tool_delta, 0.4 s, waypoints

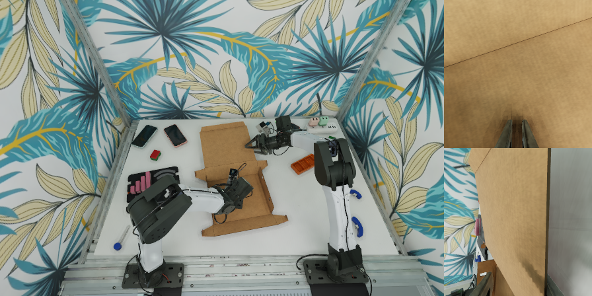R 116 793 632, -88 46 12, 48 86 20, 46. L 25 842 418, 9 81 58, 99 1 -16, 10. Camera 859, -1 78 62, 100 2 0

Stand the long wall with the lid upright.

R481435459508522463499 L477493509502491504499
